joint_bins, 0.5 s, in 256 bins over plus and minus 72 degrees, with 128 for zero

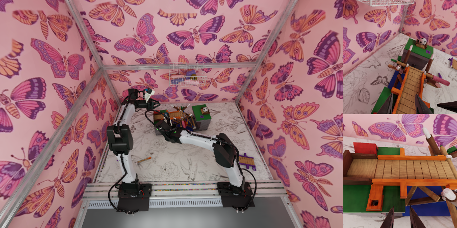R joints 59 121 99 -23 45 30, 386 96 165, 86 5 -51, 11 -99 8, 21. L joints 1 118 106 -35 66 30, 496 164 259, 30 -91 -29, -90 -37 24, 29. Camera -121 73 886, 64 0 -77, -2 -100 -1

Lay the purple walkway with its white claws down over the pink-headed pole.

128 128 128 126 128 129 59 128 128 128 128 128 128 83
